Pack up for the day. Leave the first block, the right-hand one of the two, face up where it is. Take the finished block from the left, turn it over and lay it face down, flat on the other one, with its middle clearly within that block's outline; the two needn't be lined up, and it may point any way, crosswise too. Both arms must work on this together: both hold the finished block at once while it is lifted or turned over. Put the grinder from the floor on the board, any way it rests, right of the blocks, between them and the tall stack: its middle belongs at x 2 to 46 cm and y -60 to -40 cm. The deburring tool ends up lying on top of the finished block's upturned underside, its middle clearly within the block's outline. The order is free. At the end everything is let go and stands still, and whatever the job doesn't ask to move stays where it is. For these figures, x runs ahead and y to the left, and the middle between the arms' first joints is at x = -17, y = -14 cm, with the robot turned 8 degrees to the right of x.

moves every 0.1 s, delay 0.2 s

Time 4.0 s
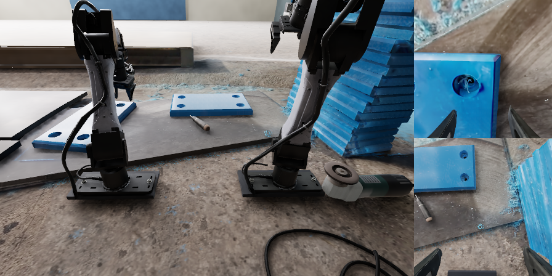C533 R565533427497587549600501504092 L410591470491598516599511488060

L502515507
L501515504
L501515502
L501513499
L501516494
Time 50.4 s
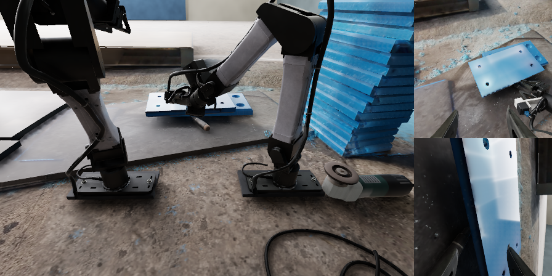C533 R488587440471559575507423563054 L436519425520561577597499476055

R542483497495514512500
R552481497494517512500
R538479501499514511500
R537481500499514512500
R543486496496516511500
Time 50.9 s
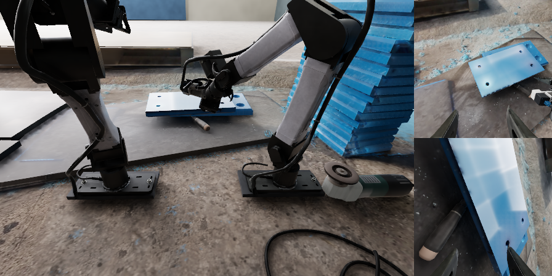C533 R502582438474564572524432569054 L436519425520561577597499476055

R550486495496518511500
R549481497497519513500
R549483496497520513500
R543486496497518512500
R543485496498519512500
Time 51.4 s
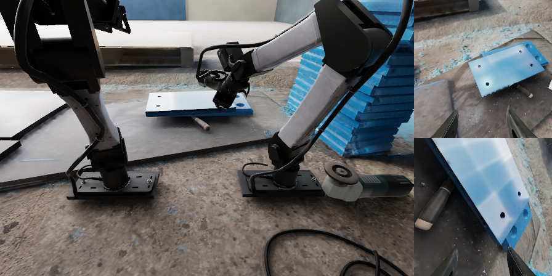C533 R517579435480568570542441569054 L436519425520561577597499476055

R546486495497521512500
R539485497500519511500
R538482497501520511538
R541481494500521511538
R536481496501519510518
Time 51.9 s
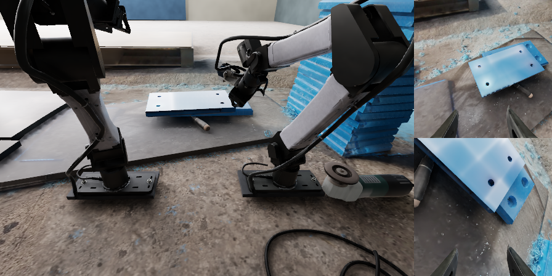C533 R532577432487573567562454563063 L436519425520561577597499476055

R536476497503520510500
R539475494503521511500
R534477495504519509500
R533477492504519508500
R536479487502521508500
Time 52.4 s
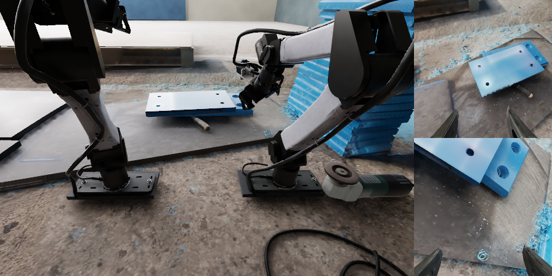C533 R546576427494578562579466551090 L436519425520561577597499476055

R532480490504519507500
R531478488505520507500
R534480482503521507500
R530482485503519505500
R529481484504520504500 L506506501499497500500
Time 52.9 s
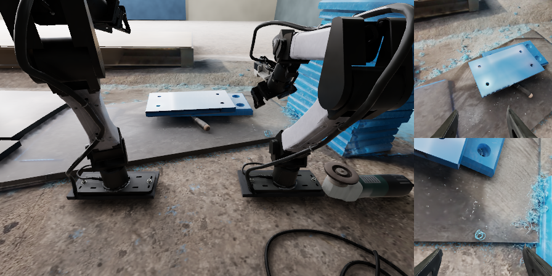C533 R556574420500582557591477534090 L436519425520561577597499476055

R531484478503522505500 L512512502497494501500
R528485481504519503500 L512515500495493500500
R527484479504520503500 L515525500492488499500
R527486474502522503500 L519532502490483499500
R524487479503519501500 L514531501490484499500
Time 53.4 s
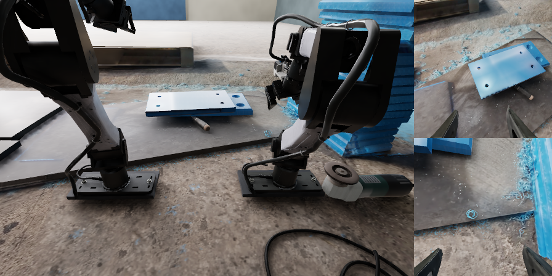C533 R566572410506585552598485513090 L440519426517560578597502477055

R521486481504518500500 L510532501490479499500
R521488478503519501500 L513533503491477500500
R521489478503519500500 L516534503491479500500
R521489479504520499500 L514536505491476501500
R520490478503520500500 L516538506490475501500
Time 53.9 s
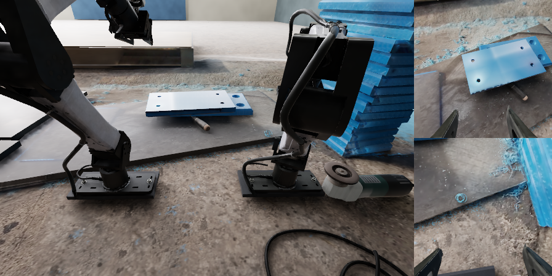C533 R572572399512588545599491491090 L452528426509567573599499488055

R519490479503520499500 L516537505491476501500
R518490480503519499500 L515538503491477501500
R518490480503520499500 L517538502492477501500
R518491480502520499500 L519539502492478500500
R517491480502520498500 L521539503493479500500
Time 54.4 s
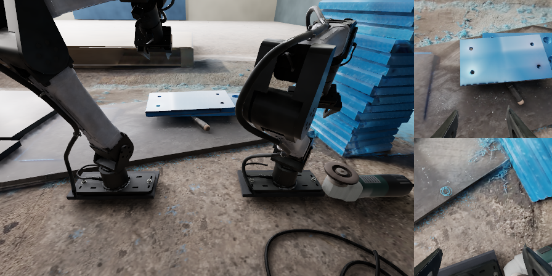C533 R577571390517590540595495469090 L463539429495575565600499509055

R517492480502520498500 L521537503494480499500
R516492480502520498500 L522534502495482499500
R516493480502520498500 L523532502496483499500
R516493480502520498500 L524531503497484499500
R516494480501520498500 L524530504497485499500
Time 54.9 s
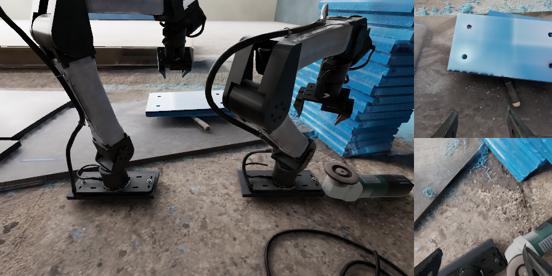C533 R582571383522591534585499447090 L474555430483583553596502528055

R516495480500519498500 L524532503497486499500
R516496480500520499500 L524533503497487499500
R516497479499520499500 L524533503498488499500
R517498478499521500500 L526534503498489498500
R518498476499521500500 L527535503498490498500
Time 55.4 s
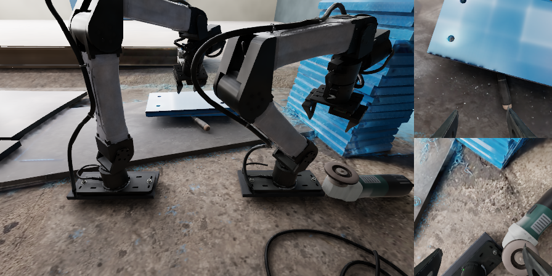C533 R586571376526593528571502429090 L484569431477587544591503542055

R516499477499520500500 L525532502498491498500
R519500474498521500500 L524532501497492498500
R522502470497523501500 L524532501497493498500
R528505465496525502500 L518523500498495498500
R531506463495525503500 L510514498499496499500
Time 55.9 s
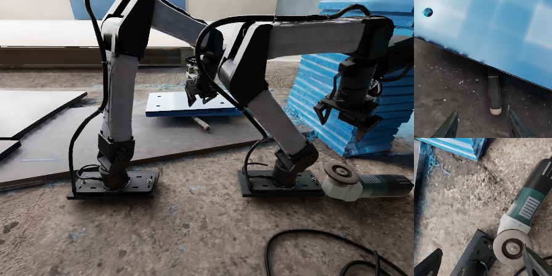C533 R591573368524595520550505414090 L493582433475589538586503551055

R524503470495519501500 L505506498
R523504470493516501500 L505504498
R523504469493515500500 L504504498
R524504468492515500500 L504504498
R518503471492513500500 L503504499
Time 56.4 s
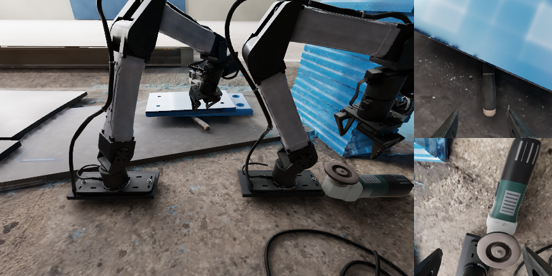C533 R600578359516598514529509405090 L495585433475590535584502555055

R516500474492511499500 L501503499
R515499476493510498500
R514499477493509497500
R512498479493508497500
R511497480493507497500
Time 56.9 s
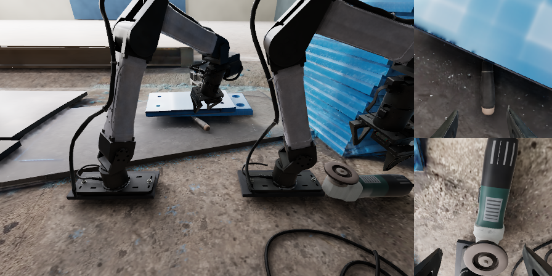C533 R605581353511599510518508402090 L496586433475590535583502555055

R511497480493507497500
R511497479493507497500
R511497480493507497500
R509495482494506496500
R507494484494506496500
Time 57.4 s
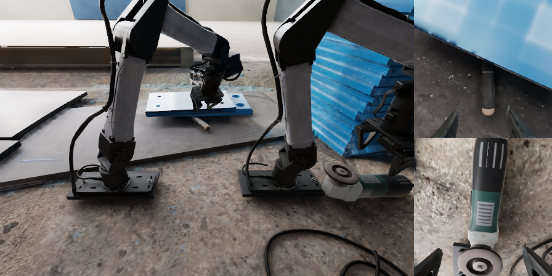C533 R607583351508599508515507401090 L496586433475590536583502555055

R506494485494505495500
R506494486494505496500
R505494486494505496500
R505494486494505496500
R504495488495504496500
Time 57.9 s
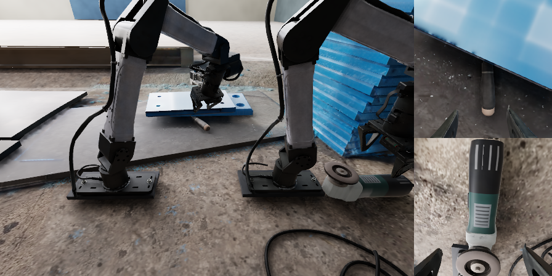C533 R608583350508599507513506401090 L496586433474590536583502555055

R503495492497502497500
R501496496498501497500
R501496499
R500498500
hold
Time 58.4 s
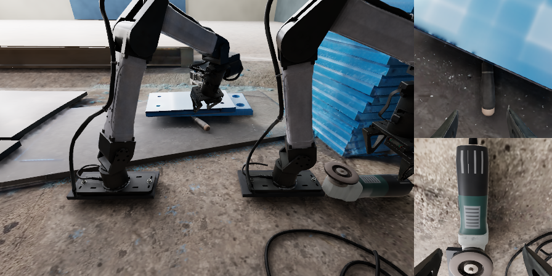C533 R609582346511599502510501400090 L496586433474590536583502555055

hold
hold
R499513506500500503500 L502511501
R499524512500501504500 L503522503
R495539514500502508500 L501533504500499501500
R490549515501502511500 L495540501498499503500
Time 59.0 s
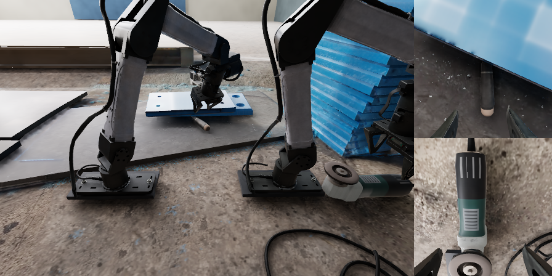C533 R611582346514599501509500400090 L497587434475590537583500555055

R489543511500503511500 L492535498497499503500
R489538508500502509500 L490529499497499503500
R492534505500501507500 L490523501
R490532504500500507500 L490522501
R488526504500499507500 L489519499498499502500
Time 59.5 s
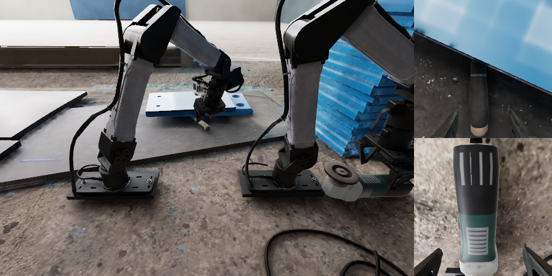C533 R612595350511599501507500400090 L499598436476590537583500555055

R489522504500499506500 L488516499498499502500
R490521503500499505500 L487514500498499502500
R489522504500499506500 L487513500498499502500
R488521504500499506500 L486514500497499503500
R488519504500499506500 L486513500497499503500
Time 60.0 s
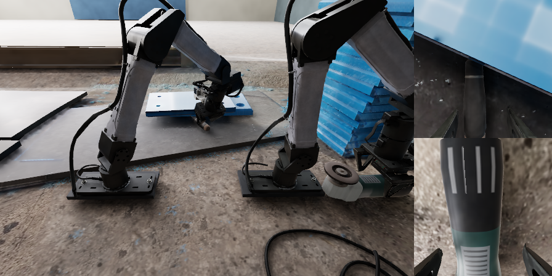C533 R613601350510599501506500400090 L500602436476589538583499555055

R488518503500499506500 L487511500498499502500
R489519503500498506500 L488509499
R489518503500498506500 L488507498498499502500
R488516503500498506500 L488506499498499502500
R487513503500498506500 L488506499
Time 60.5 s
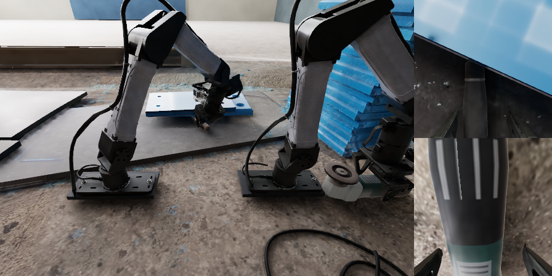C533 R613605350510599501505500400090 L499604437476590537583500555055

R488511503500498506460 L491505499498500502462
R488511503500498506460 L495502499499500501462
R488511504500498506460 L499500500500500500481
R488511499498499506460 L499500500500500500491
R488511498498499506460 L499500500500500500491
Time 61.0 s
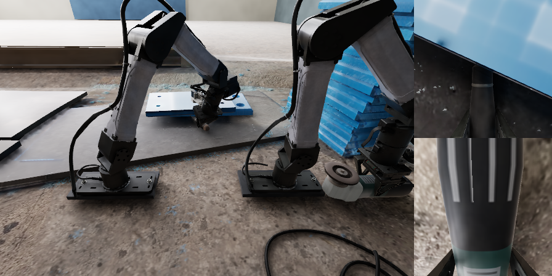C533 R613605352510599503506502400058 L496605437474590536583502556027

R488511498498500506460 L499500500500500500491
R488511498498500506490
R488511498498499506490
R488511498498500506490
R488511498498500506490
R488511498498499506490
R488511498498499506490
R488511498498500506490
R488511498498500506490
R496503498499500503490 L503497494
R504494498500500500490 L506494489
R506490499 L513493480
R510485500 L518491473
R512480500 L523484468
R514475500 L526477469501500497490
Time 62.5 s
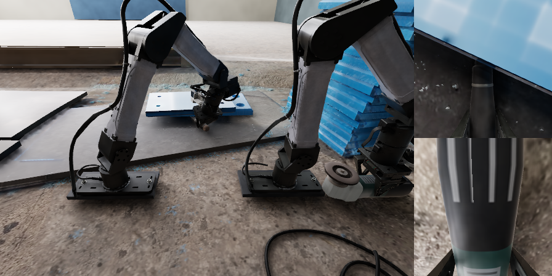C533 R613605352509600503506503400058 L496605435472589535583504556027

R516473501499500496490 L522467481502499495490
R520472501500500493490 L519459495505498493490
R522472501500500492490 L520454504507498491490
R521473501500500492490 L520457506507499491490
R519474502500500492490 L518462504506500493490
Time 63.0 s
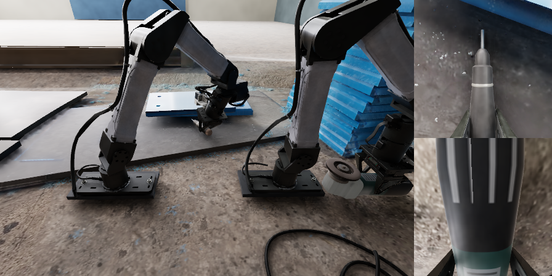C533 R612603351503600502506502400058 L499602425468589531583511555027

R518475502500500492490 L516466503505500494490
R518475502501499492490 L516468503505500494490
R519475502501499492490 L516468503505500493490
R519475502501499491490 L516468503506500493490
R519475502501499491490 L515468503506500493490
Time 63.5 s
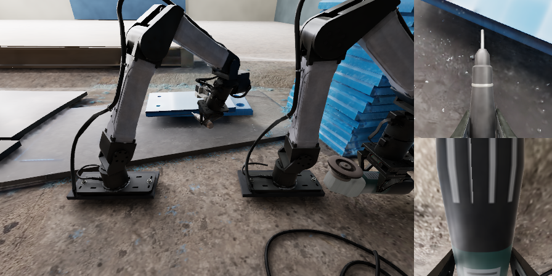C533 R612601351503600502505502400058 L500596425468589531582510556027

R518475502501499492490 L515468503506501493490
R518475502501499492490 L515471503505501493490
R519476502501499491490 L515473502505501493490
R519477502501499491490 L514475502505501494490
R518477502501499491490 L514476502505501494490
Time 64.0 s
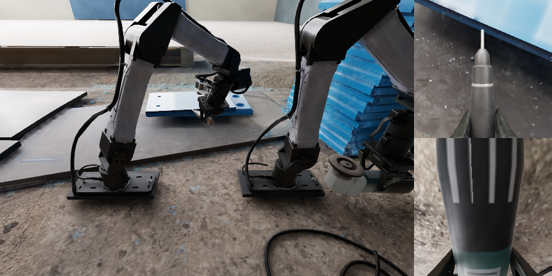C533 R612600351502600502505502400058 L500593425468589532582509556027

R517480502500499492490 L514476502505501494490
R512484502500499493490 L514477502505501493490
R506490502500500496490 L512480501504501494490
R501495502 L508488500503500497490
R500498502 L504497500
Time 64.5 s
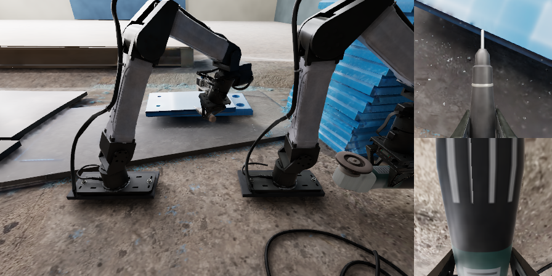C533 R617595351509600502505501400058 L502589426472590534583504556027

R501499502 L501502499
R502499501 L499502500
L499502500
L499502500
L499502501
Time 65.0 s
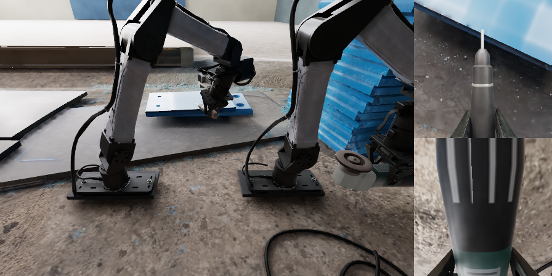C533 R617595351509600502506501400058 L504586426474590536583501556027

L499502501
L499502500
L499502500
L499502500
L499502500
L500502500
L500502500
L500502500
L500502500
L500502500
L500502500
R496498498500495500490 L497496505
R493497495500491500490 L495489511499501500490
R489494492500486499490 L492483520
R485494489500482500490 L490480527500503499490
R481495486500478500490 L484483535499504500490
R479496486500475501490 L481486539498506501490
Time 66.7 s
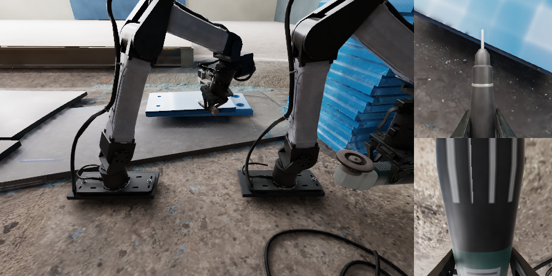C533 R615592350510599503513501401058 L503582428475589537583501555027

R483500491500479501490 L486492529498505501490
R482502492500478502490 L486498529497506501490
R481502492501477502490 L486501532497508500490
R481503492501479503490 L486501530497507500490
R479502491500478503490 L485501534498507499490
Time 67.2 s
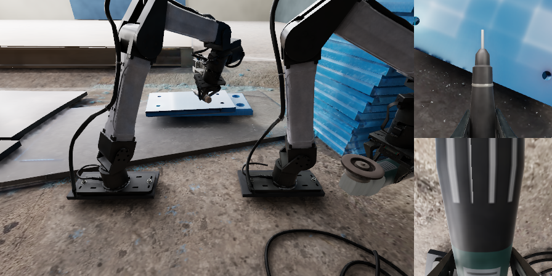C533 R610588345511599505535500406058 L497577441475589538585502552027

R480502492500476502490 L487501537499508499490
R483502493501479502490 L489501533499507499490
R484502496501477502490 L486503534498507499490
R484502498501475502490 L486505537498508498490
R488502499501479501490 L490504531499507498490
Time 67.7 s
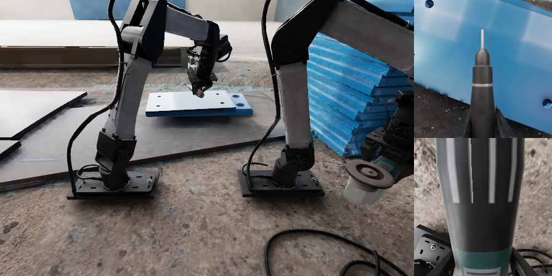C533 R604585342509599506556500417058 L491577454476589539588503547027

R489502501501477501490 L490512527498507499490
R489502504502475502490 L493519525499507498490
R489503508502472502490 L494525521499505498490
R492502511502471501490 L492529513498504499490
R494502512502470500490 L493530504496503499490
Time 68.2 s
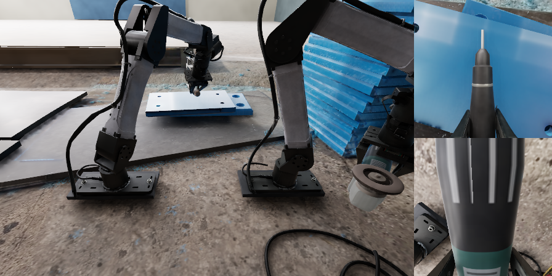C533 R600584342506599509576501435058 L488581466479589541591502541027

R494502515503470501490 L494531498495502500490
R493502518503469502490 L494527497495501500490
R494502519503469501490 L494522498496501499490
R493501526503470501490 L494516498497501499490
R492501532503470501490 L494513498497500499490
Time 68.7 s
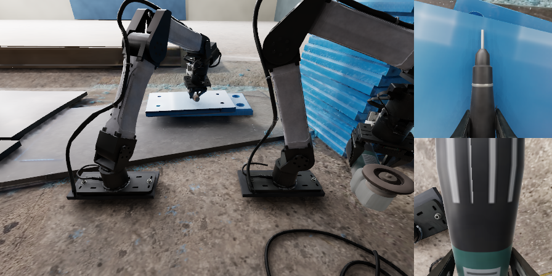C533 R598583346503599511594501465058 L488588469481589542592502539027

R489502540503475502490 L493512498497500499490
R487504543503481503490 L494510499
R485506544503487504490 L494511498497500499490
R486509530503494506490 L494510498497500499490
R485511529502499507490 L495508499498500499526
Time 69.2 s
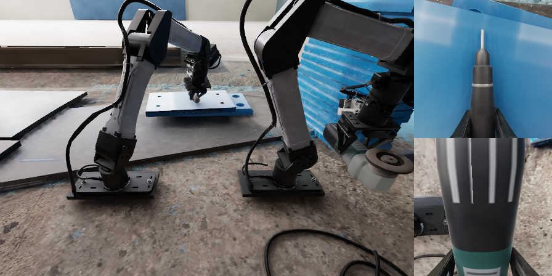C533 R596581361502599513600497502058 L488589469481589542592502539027

R484512532500501507490 L497505500499500499526
R482513539500501507490 L499503499499501500516
R486513528500504506490 L500502498
R488513527499506506490 L501494498
R486514530498505506490 L501487498
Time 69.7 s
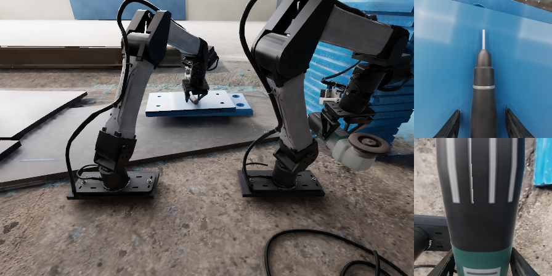C533 R593580376500599515599498513058 L486591469481590540592502539051

R486514537498503506490 L501479498
R490514527498504507490 L503478500
R491513527497505507490 L504468502504501498500
R493510532497504505490 L505458502505502498500
R493508541498503503490 L505448500506504498500
